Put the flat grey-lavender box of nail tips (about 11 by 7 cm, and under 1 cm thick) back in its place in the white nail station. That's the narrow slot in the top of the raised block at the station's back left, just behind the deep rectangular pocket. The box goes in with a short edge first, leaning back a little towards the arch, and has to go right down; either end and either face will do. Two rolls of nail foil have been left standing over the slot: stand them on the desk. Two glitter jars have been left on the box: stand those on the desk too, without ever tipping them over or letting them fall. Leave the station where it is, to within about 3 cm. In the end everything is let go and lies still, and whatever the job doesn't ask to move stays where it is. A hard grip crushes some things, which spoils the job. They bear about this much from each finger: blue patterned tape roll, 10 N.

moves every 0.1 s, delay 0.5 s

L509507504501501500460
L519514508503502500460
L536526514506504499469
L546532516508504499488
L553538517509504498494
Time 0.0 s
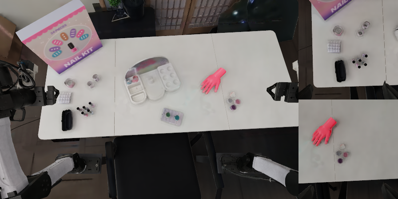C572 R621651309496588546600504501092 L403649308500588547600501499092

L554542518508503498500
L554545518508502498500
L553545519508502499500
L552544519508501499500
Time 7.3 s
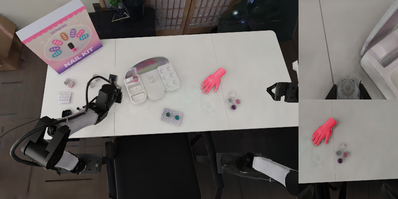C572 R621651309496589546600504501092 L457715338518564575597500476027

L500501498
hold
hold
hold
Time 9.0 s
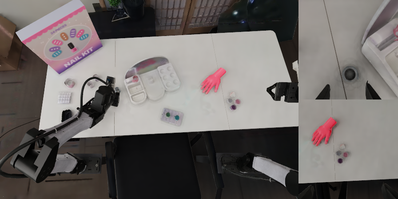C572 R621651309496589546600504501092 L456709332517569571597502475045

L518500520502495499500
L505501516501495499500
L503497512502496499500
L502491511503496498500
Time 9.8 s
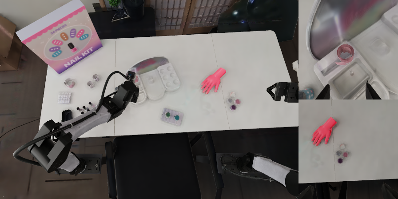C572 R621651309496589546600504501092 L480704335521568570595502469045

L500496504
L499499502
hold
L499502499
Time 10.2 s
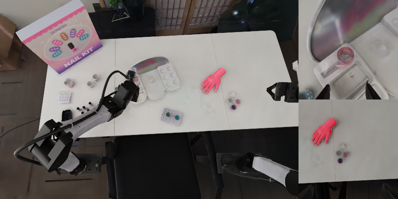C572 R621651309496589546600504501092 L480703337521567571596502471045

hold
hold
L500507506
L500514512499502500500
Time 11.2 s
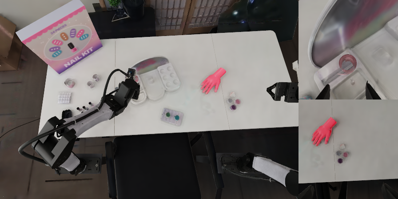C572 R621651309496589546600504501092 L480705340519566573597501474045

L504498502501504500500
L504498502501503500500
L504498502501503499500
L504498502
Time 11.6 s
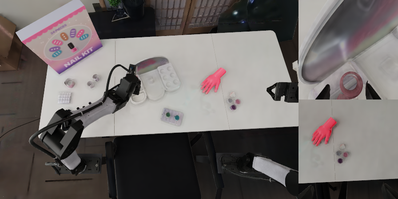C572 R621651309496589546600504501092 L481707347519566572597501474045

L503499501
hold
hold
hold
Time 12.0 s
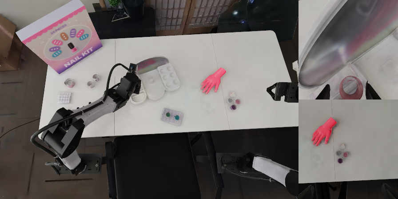C572 R621651309496589546600504501092 L481707348519566572596501473045

hold
L500500500500500500481
L499500500500500500481
L500500500500500500490
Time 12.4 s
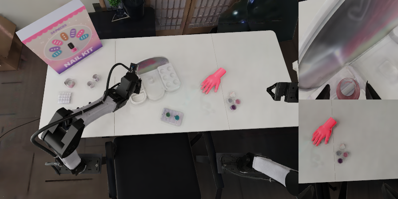C572 R621651309496589546600504501092 L482707348521566572596501471045

hold
hold
hold
L497491498501500499500
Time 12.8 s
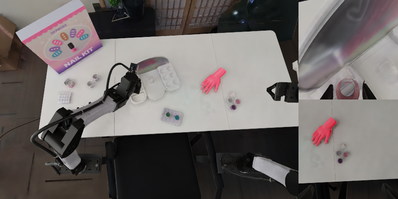C572 R621651309496589546600504501092 L482707348522566572596501471033

L495481496503500498500
L482477482503499498500
L468474469503499499500
L459481450501498499500
L457492440500497500500
L462512437499497501500
L465525441498495501500
L477536461498496501500
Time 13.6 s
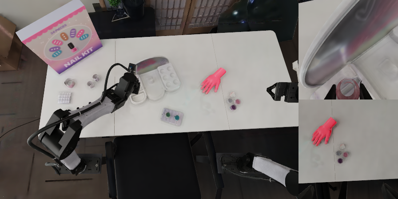C572 R621651309496589546600504501092 L479705346522565573596501471029

L488539478499497500500
L494532489
L494532488497498503500
L494520489497498502500
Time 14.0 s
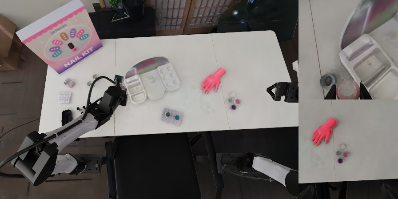C572 R621651309496589546600504501092 L465703329520565573596501473029

L496511491498498502500
L496507491
L496507491
L496507491
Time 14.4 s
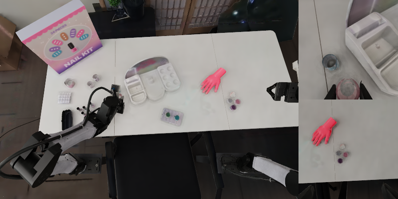C572 R621651309496589546600504501092 L462713324520564574597500474029

L496507491
L497505493
L498502496
L499501498
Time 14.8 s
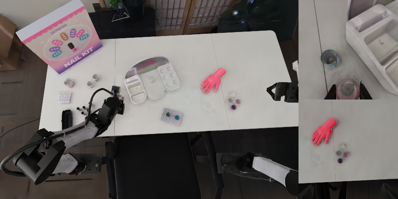C572 R621651309496589546600504501092 L461715324519565574597501475029

hold
hold
hold
hold
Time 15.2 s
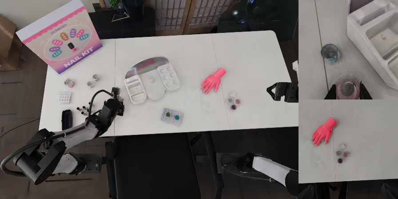C572 R621651309496589546600504501092 L461717322517566573597502476029

R490507498500496500462 L500499500500500499519
R480513496500491500462 L500498500500500499519
R461525490501483500481 L500492498500500500511
R448530486502477500500 L500485497
R439534481502472500500 L500470495
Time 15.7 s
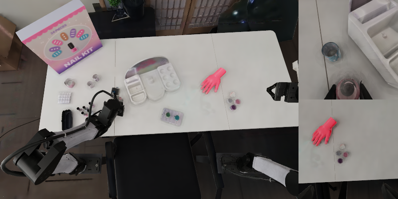C572 R621651309496589546600504501092 L460717322517566573597502476029

R436537481502470500500 L501458496503500498500
R435540481501469501500 L504457501504500497500
R435542481501469501500 L507461506505500496500
R435542480501469501500 L506475507504500497500
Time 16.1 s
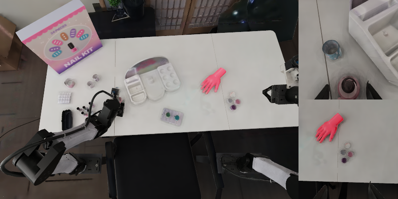C572 R614657309491589545599504512054 L460717321516567572597502476047

R435541478500469501500 L505484506503500498500
R436541478500469501500 L505487506503500498500
R436543479499469500500 L505487507503500498500
R436547478498468499500 L504487507503499498500
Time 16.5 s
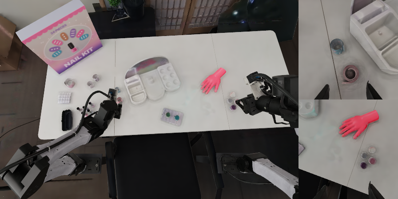C572 R592671304477588541590503544054 L458709317516568571597503476047

R436547478498468499500 L504487507503499498500
R441545479498470499500 L504490505
R447543479499472499500 L502494503
R462536484499480500500 L501498501
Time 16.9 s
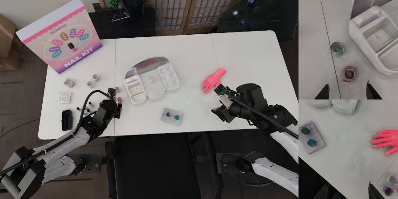C572 R570684300464587533570502572054 L458707317516568572597502476047

R476529489498487500500
R489517493498493500500
R494509493498496500500
R496504493499496501500
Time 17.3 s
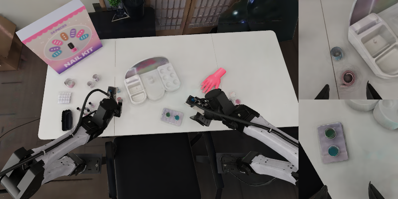C572 R549699296456588520543501590054 L459704318517566573597501476047

R497503494499497501500
R498503494499497501500
R498503494499497501500
R498502495
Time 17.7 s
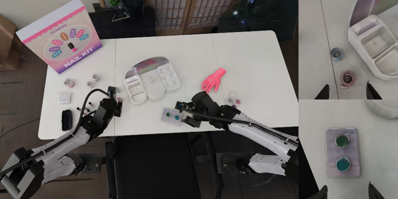C572 R542707295455588514533501595054 L460704318517566574597501477047

R498501497
R499501498
hold
hold
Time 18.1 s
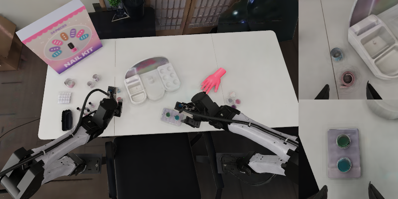C572 R541708295454588514531501595054 L460704318517566574597501477047

hold
hold
R495507501
R490515502
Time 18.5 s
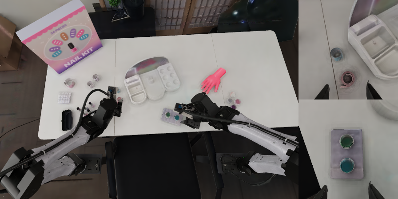C572 R541708294453588512530502596054 L460704318517566574597501477047

R488523502
R490527502498502498500
R492524502498502498500
R493520503499503498500
R497512503500503498500
R500506502500503498500
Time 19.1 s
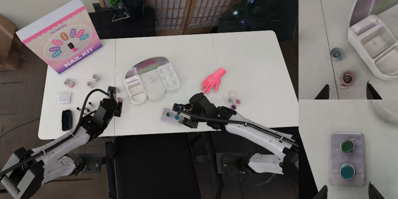C572 R538711294452587513528501596054 L460704318517566574597501477047

R502502503500503499500
R502502504501503499500
R502502504501503499500
R503502503500503498500
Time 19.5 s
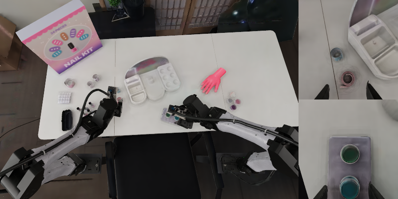C572 R534718294452587511527503596054 L460704318517566574597501477047

R503502503500503498500
R502501503
R502500502
hold
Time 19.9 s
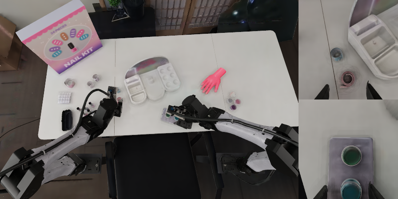C572 R534719294452587511527503596054 L460704318517566574597501477047

hold
hold
hold
R499498501
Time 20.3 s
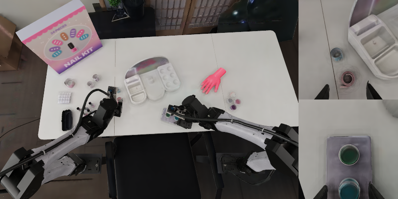C572 R534719295453588512529502596054 L460704318517566574597501477047

R498498501
R498498502
R498498502
R498498502
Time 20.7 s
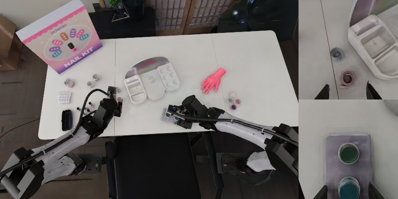C572 R535719295454588512529503596054 L460704318517566574597501477047

R498498502
R498498502
R499499502
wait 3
R500499500501500501472
R500499500500500501472
R500499500500500500487
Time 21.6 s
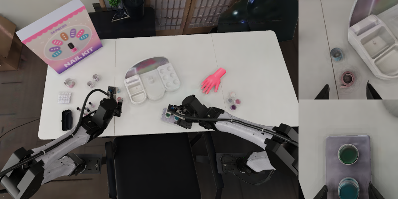C572 R534719295454588512529503596054 L460704318517566574597501477047

hold
R499488500502500502500
R499478500503500504500
R516475501503500503500
R531474502502500503500
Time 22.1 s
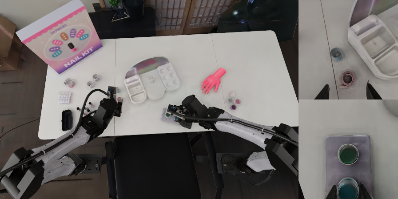C572 R534719295454588512530503596029 L460704318517566574597501477047

R549486502501499501500
R562501498498498499500
R549516493497496499500
R531522491498495501500
R513521489499494502500
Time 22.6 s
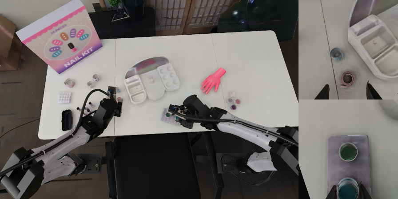C572 R536715295453587513530501595029 L460704318517566574597501477047

R506518490498495502500
R503512491498496501500
R504510491497498500500
R504508491497498500500
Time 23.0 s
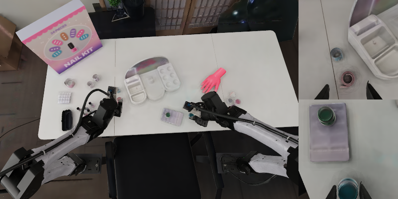C572 R553715297455588515533501594029 L460704318517566574597501477047

R504507492497499501500
R504507492497499501500
R504507491496499500500
R503505493497499500500
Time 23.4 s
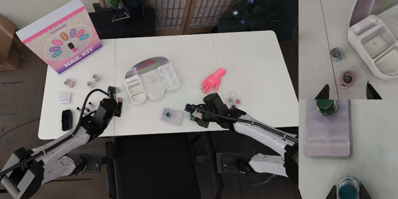C572 R555719297454588515530500595029 L460704318517566574597501477047

R501502496
R502502497
R501501499
hold
hold
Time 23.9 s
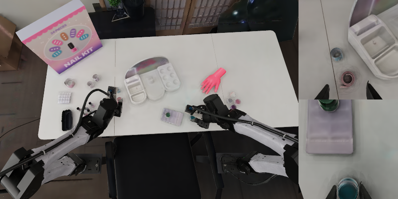C572 R555720295454588514530501595029 L460704318517566574597501477047

hold
R501501499500500500524
R500500500500500500524
R501494500500500500513
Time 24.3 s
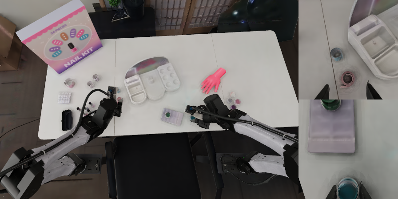C572 R555720295453587512529502596029 L460704318517566574597501477047

R502488500
R502474502
R500459505504500503500
R486453512507500505500
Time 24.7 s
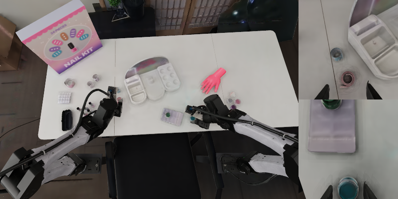C572 R556720294453588512529502596046 L460704318517566574597501477047

R475455515508499506500
R455466512506500505500
R439473508504500504500
R431480508503502502500
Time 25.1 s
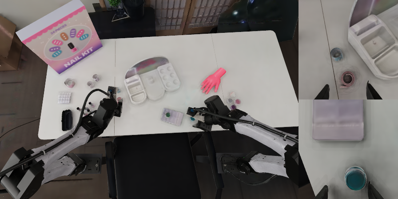C572 R559720291458590506530507595052 L460704318517566574597501477047

R432485510503504501500
R448493512504506501500
R464501512504506501500
R481500511503506501500
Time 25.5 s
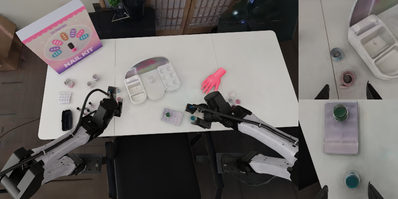C572 R551710293454588509527505596052 L460704318517566574597501477047

R487495509504504501500
R488489509505503502500
R488487508505502503500
R488488508505502503500
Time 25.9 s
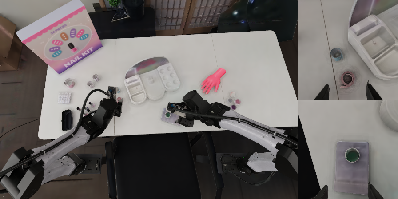C572 R533709294454588507525505597052 L460704318517566574597501477047

R488488508505501503500
R491491506504501502500
R496495503
R499498501
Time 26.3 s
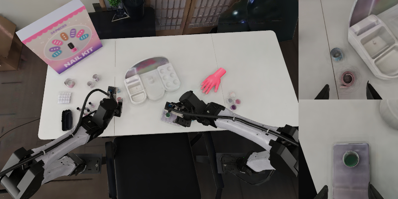C572 R532712295456589508528506596052 L460704318517566574597501477047

R499499501
hold
hold
hold
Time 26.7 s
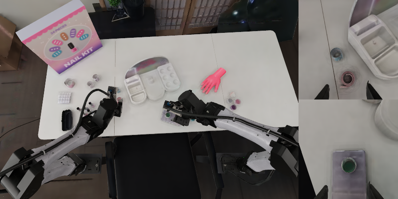C572 R529709296453588511529503596053 L460704318517566574597501477047

hold
R495507501
R490514503
R489523502
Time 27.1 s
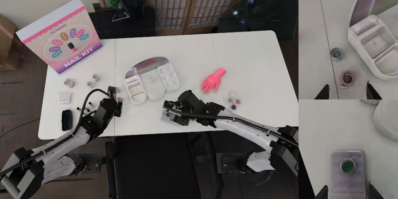C572 R529709297454588512529502596053 L460704318517566574597501477047

R490527502
R492524501
R493521501
R496513501
R499507500
R501502501
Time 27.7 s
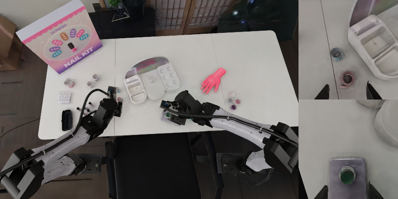C572 R525713298452587513529502596053 L460704318517566574597501477047

R500501501
R500502500
R501502500
R501503500
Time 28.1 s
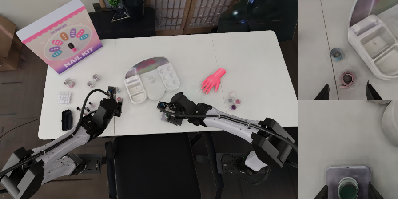C572 R523719299453588512529502596053 L460704318517566574597501477047

R501503499
R501502499
hold
hold
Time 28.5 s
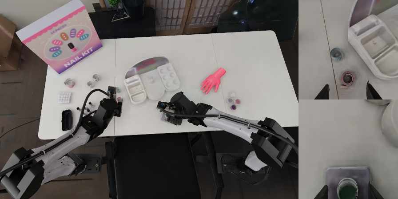C572 R523719299453587512529502596053 L460704318517566574597501477047

R501501500500500500474
R501501500499500500474
R501500499499500500487
hold
R501489500501500501500
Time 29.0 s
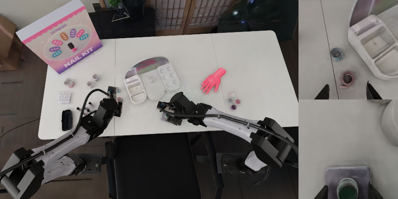C572 R523719299453588512529502596053 L460704318517566574597501477047

R501477500502500503500
R513475516502500502500
R524474531
R533478550502500503500
